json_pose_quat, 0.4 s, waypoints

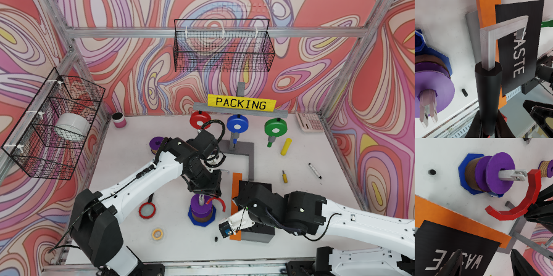R 159 -39 187, 45 39 -81, 70 40 58, 51. L 206 29 187, -12 -48 -87, -23 -84 49, 13. Camera -114 67 872, 63 -1 -78, -2 -100 0
{"right": {"position": [0.159, -0.039, 0.187], "rotation": [0.107, 0.462, 0.831, 0.292], "gripper": 0.051}, "left": {"position": [0.206, 0.029, 0.187], "rotation": [0.252, 0.959, -0.128, -0.027], "gripper": 0.013}}

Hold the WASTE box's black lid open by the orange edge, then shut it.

{"right": {"position": [0.096, -0.019, 0.190], "rotation": [0.222, 0.282, 0.920, 0.161], "gripper": 0.052}, "left": {"position": [0.202, 0.030, 0.186], "rotation": [0.250, 0.959, -0.125, -0.036], "gripper": 0.000}}
